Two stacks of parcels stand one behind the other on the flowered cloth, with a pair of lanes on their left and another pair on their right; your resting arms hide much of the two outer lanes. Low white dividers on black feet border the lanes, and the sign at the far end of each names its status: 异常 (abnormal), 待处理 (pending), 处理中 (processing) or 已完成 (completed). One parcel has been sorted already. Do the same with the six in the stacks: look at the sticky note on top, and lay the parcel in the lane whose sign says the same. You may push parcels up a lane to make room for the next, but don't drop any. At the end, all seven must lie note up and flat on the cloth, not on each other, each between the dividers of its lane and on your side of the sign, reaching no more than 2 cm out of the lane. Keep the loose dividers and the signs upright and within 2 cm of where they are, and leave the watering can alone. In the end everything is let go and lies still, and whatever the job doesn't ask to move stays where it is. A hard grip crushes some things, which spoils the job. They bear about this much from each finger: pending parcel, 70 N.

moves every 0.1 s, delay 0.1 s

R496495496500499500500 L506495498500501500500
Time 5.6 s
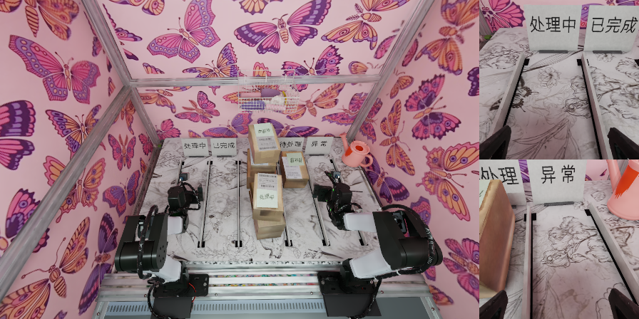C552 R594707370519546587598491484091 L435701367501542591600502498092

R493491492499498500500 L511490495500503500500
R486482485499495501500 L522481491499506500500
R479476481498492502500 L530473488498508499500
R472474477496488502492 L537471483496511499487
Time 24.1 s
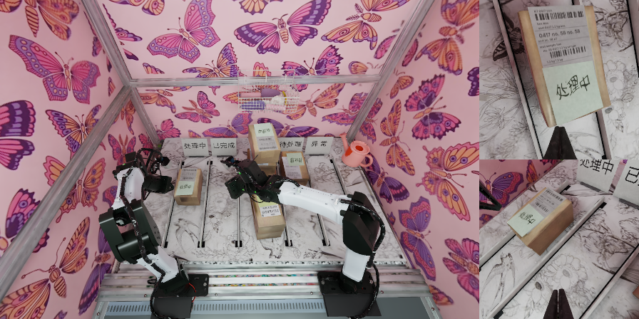C552 R480679353439564548570515570000 L419688359535588532592472473000

R543497487496500492500 L524489488506505497500
R546499486496500492500 L527491487506505497500
R553498484496500492500 L534491484506506496500
R544496487497500494500 L525489491507504497500
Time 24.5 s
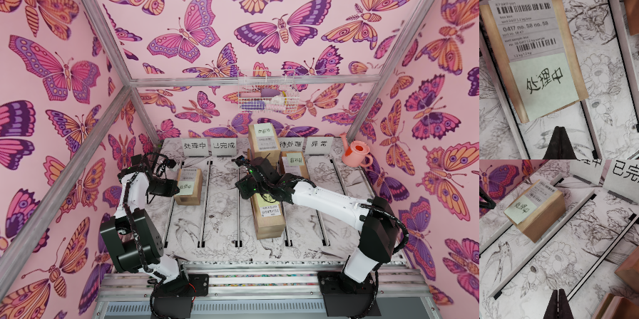C552 R493676350442567546571514569000 L428686353539586531590472466000

R543495487497499495500 L526490493508504497500
R545500486497499494500 L529493492508504497500
R552504483495499493500 L536494488507505496500
R543503486496499494500 L527492492507503496500
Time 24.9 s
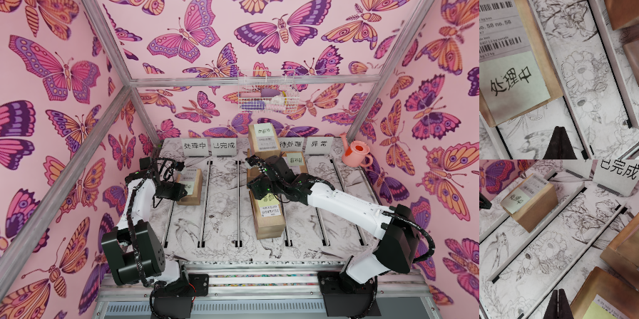C552 R504673347444569545571513569000 L437685349542585532587472459000

R542503485497499495500 L527493494508502496500
R544508483497498495500 L532495493508503496500
R551513480495498494500 L541496489508504496500
R541508484496499495500 L530494494507503496500
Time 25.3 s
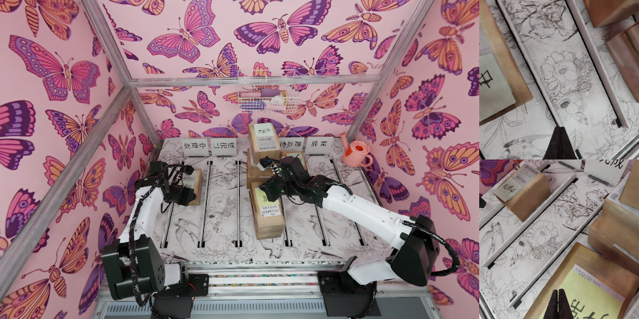C552 R516673345445571545572513568000 L448684345546583532584472453000

R538509483497498496500 L528495496507501497500
R538514482496497496500 L530497497508501497500
R544520479495497496500 L539500492508503497500
R535514484496498496500 L527497496507501497500
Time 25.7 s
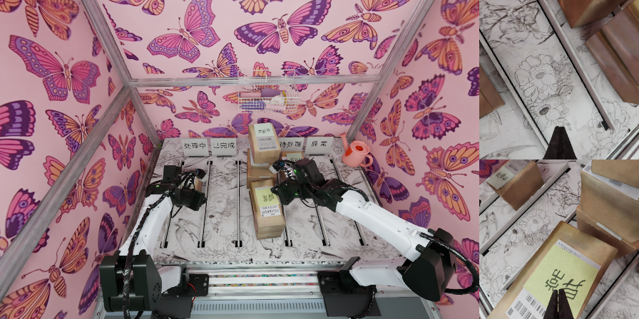C552 R527675343446572544572513568000 L460685341550581532580472446000

R531516481497497497500 L525497499508500497500
R530519480497497498500 L528499500508500497500
R536525478496497498500 L537501495509503497500
R529517484497498499500 L527498499508501498500
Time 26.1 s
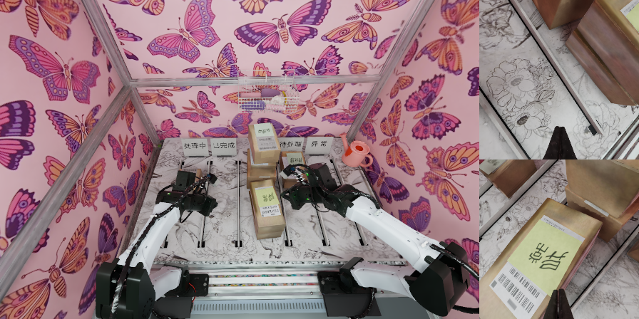C552 R537679339447573542572513568000 L471686337554579531575472441000

R522519484498497500500 L526498503509499497500
R518523483498496500500 L526499504510499497500
R518527482498496500500 L529501501510501497500
R516521486499497501500 L525499503509500496500
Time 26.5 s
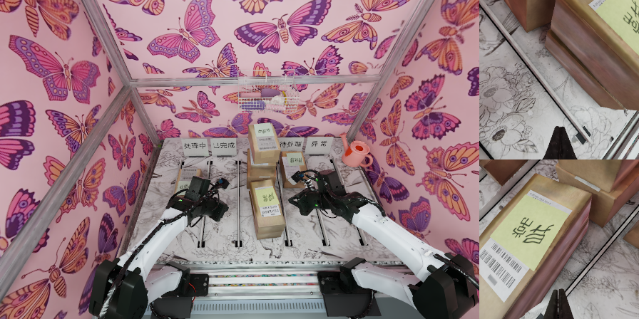C552 R545686336446574541572515568000 L481688334556577530572473435000

R511512490500497501500 L517496508509498496500
R505510491500497502500 L513497510509498496500
R501511492 L511500509508499497500
R500513491 L510502508507499497500
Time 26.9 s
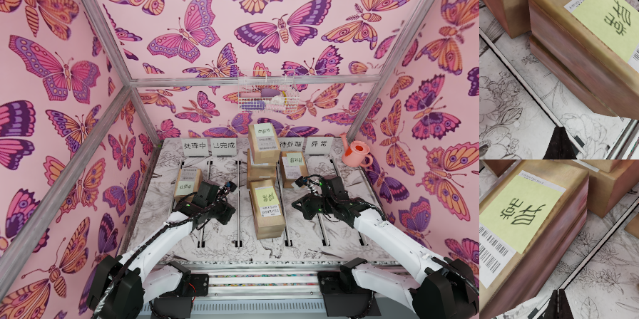C552 R547690334445573540571516569000 L487689333558575532570475433000

R501512492 L509502507506499497500
R501510494 L508502507505499497500
R501510493 L508502507505500497500
R500511493498499501500 L508502506505500497500
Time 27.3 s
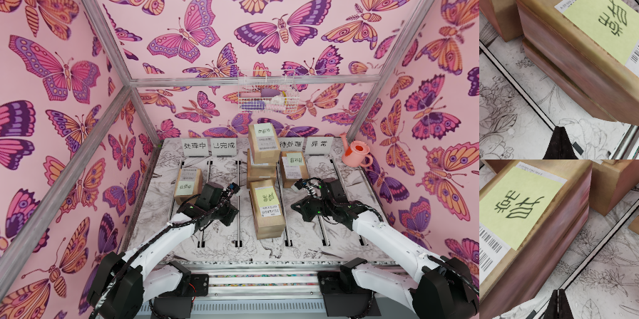C552 R547693334444572540570516569000 L490690333559574533569476431000

R500511492 L508502506505500497500
R500509492 L505500506505499498500
R501507492 L503498507505498498500
R501507492497500500500 L501498507505498498500
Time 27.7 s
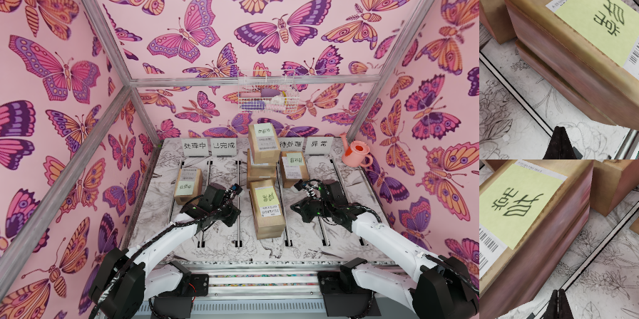C552 R547694334443571541570515570000 L492692333560573532567476430000

R501507492496500500500 L500498506504498498500
R502507491496500499500 L500498505504498498500
R502506491496500499500 L500498505503498498500
R502506492496500499500 L500497505503499498500
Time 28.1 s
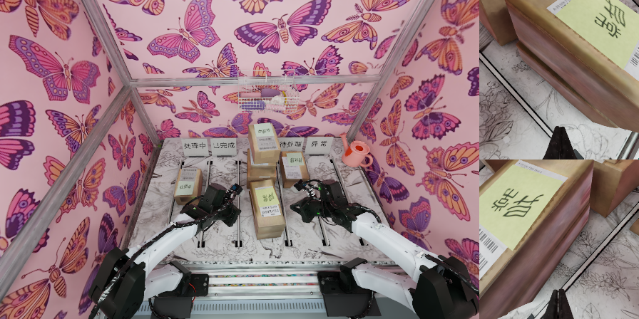C552 R547695334443571541570515570000 L492692333560573534568477430000

R502505493497500499500 L500496504503499498500
R501503495 L500497503
R501501497 L500498501
L499497501
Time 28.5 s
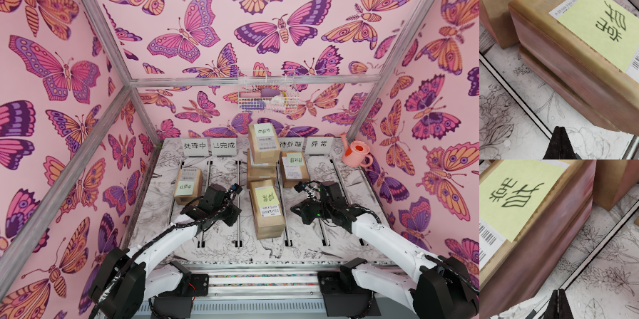C552 R547696333443572539570517570000 L492692334560571536568478430000

L499498500
hold
hold
hold
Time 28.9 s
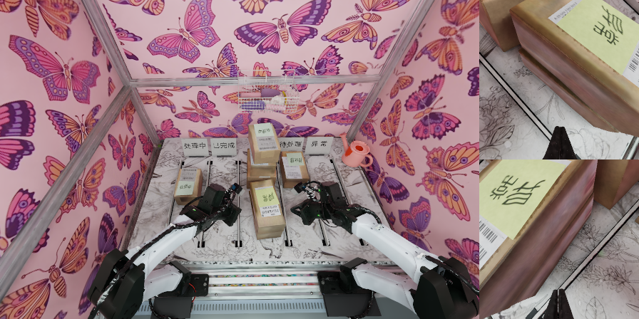C552 R547696332444573539570517570000 L492691334561570536568478430000

hold
R497501503499502500500 L502501499
R495503506497505499500 L505501499
R489506513494511497500 L510501498501499500500
R486509520492517495500 L514500498
R484506526493522495500 L517501499502498499500
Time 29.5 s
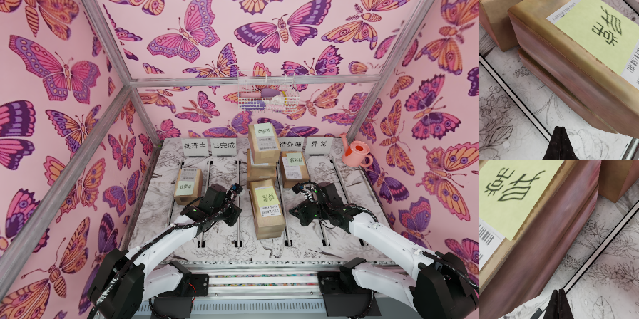C552 R545699331446576536572520566000 L494691334561570537568478430000

R486501529495524495500 L515502501502497499500
R491499527497522496500 L513503502501497500500
R493498523497520496500 L511503503501497500500
R494498519497518496500 L510503503
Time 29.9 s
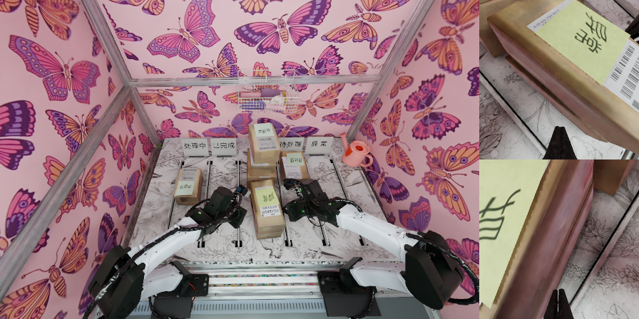C552 R539701335456582536583522552000 L498691332561569539568479430000

R494499516497517496500 L510502504
R495500513497515496500 L510501504501498500500
R499501510498512496500 L508501504
R498501509498511496500 L509499504
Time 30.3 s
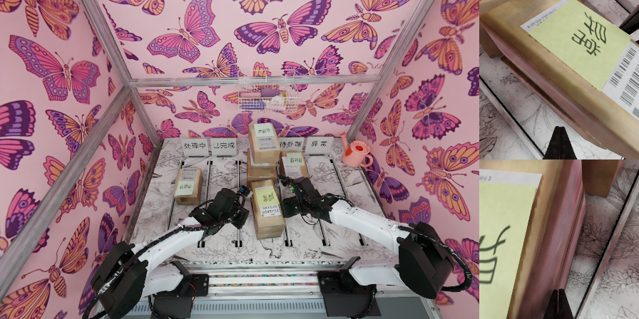C552 R536701338462584538589522541000 L500691332560569540569479431000

R497500509498511496500 L510498505502498499500
R496500509498510496500 L511498504
R498500508499508496500 L509497505
R500499507500506497500 L506497505
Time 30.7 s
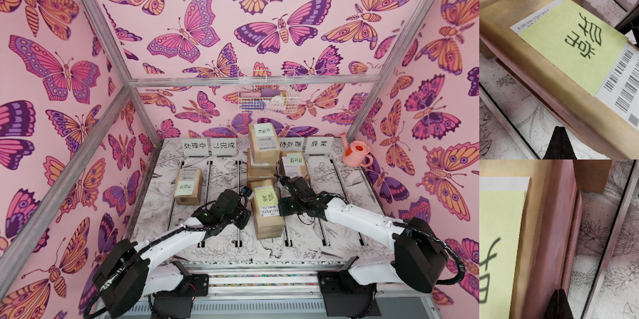C552 R534701338468587538592521532000 L502692332560569540570479431000

R500499507501504498500 L505497505
R501499507502503498500 L505498504
R500499507502502498500 L505498504
R500499507502502498500 L505497503
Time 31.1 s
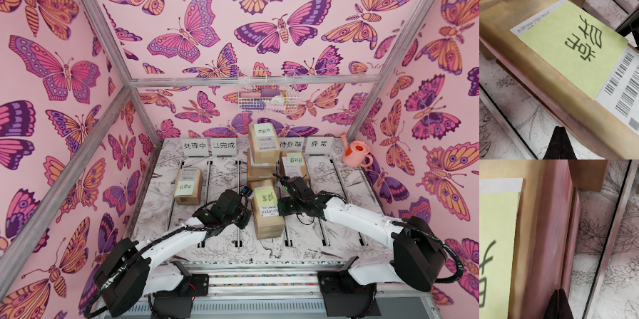C552 R534701338469587537593521530000 L503692332560569541570479432000

R500499506502501498500 L504495503
R500499504 L503495502
R501499502 L501497501
hold
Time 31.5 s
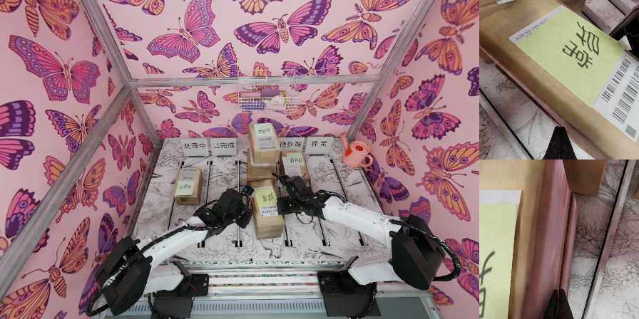C552 R534701340471587539594519529000 L504691333561568542570480432000

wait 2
R497500500 L503501500
R495500499 L506501501
R493500499 L509501501
R492500499 L511500502
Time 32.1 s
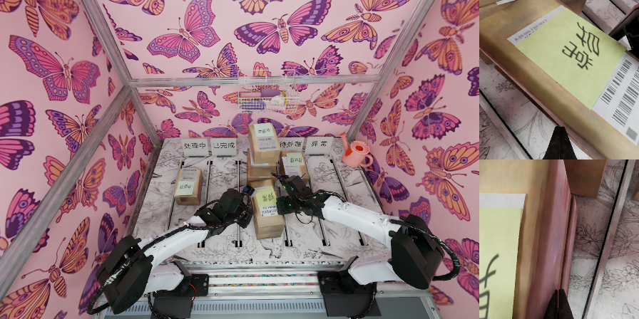C552 R534701340472587540594517529000 L504691334560568542570480432000

R485497497499498504500 L515493502501502497500
R478493496499495508500 L519488501503504494500
R473490494499493511500 L521483499503506491500
R468487493500491514500 L523478497504508488500
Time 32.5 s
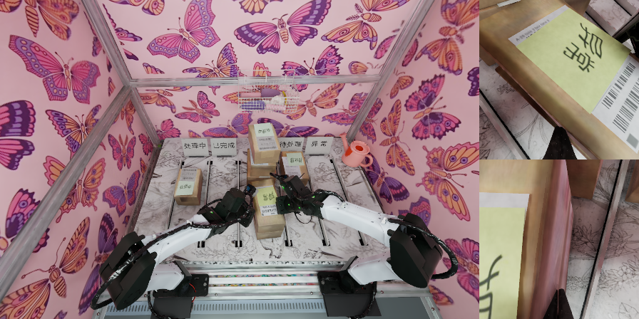C552 R534701341475588541595515527000 L505692335558569543572481433000

R467486493500490515500 L523475497505509488500
R467485493500490515500 L524474497505509487500
R468480491500490515500 L523469496504509487500
R469474490499490515500 L522465494504509488500
R469466490500490515500 L522457494504509488500
R469458491500490515500 L522450494504509487500
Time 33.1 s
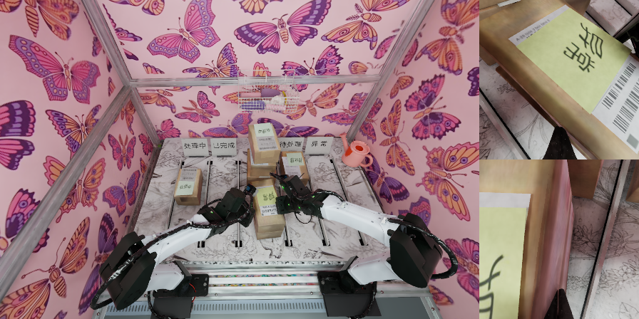C552 R534701340475588540595515527000 L505691335558569543572481433000

R469462492501490515500 L523454495505509487500
R469469492501490515500 L523461495505509487500
R469477491501490515500 L522469495504509487500
R469479491501490515500 L523471495504509488500
